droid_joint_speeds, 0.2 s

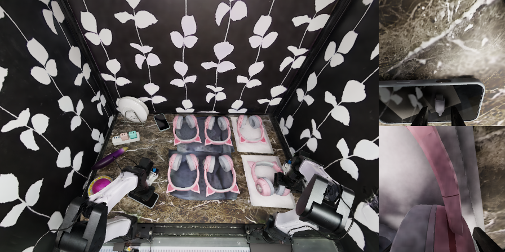R joints -29 86 47 -51 3 -11, 196 -427 47, -2 -5 -100, -33 -94 5, 70. L joints -15 72 33 -51 0 11, 160 262 32, 0 0 -100, -45 -90 0, 30. Camera -109 58 897, 64 -1 -77, 0 -100 2

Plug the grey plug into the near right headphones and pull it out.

[0.00, 0.00, 0.00, 0.00, 0.00, 0.00, 0.24, 0.01, 0.01, -0.01, 0.02, 0.00, 0.01, 0.68]
